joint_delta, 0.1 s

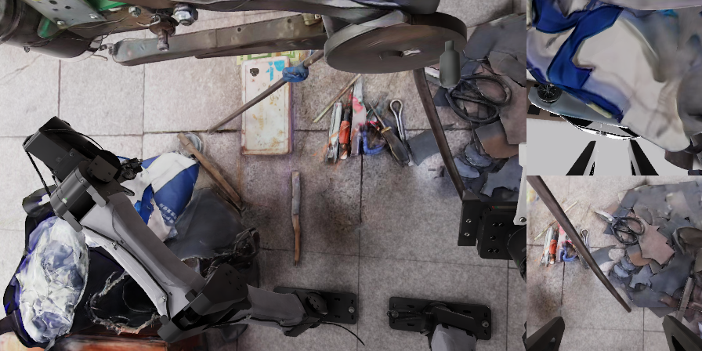R joints -12 76 99 -84 -7 -11, 276 -173 309, 49 2 -87, 1 -100 -2, 92. L joints 42 120 133 -67 -51 119, 271 559 307, -25 82 -51, -90 -40 -19, 30. Camera 300 -1 855, 1 30 -96, 0 -96 -30

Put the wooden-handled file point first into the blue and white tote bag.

R500500500500500500501 L500517495490473501501
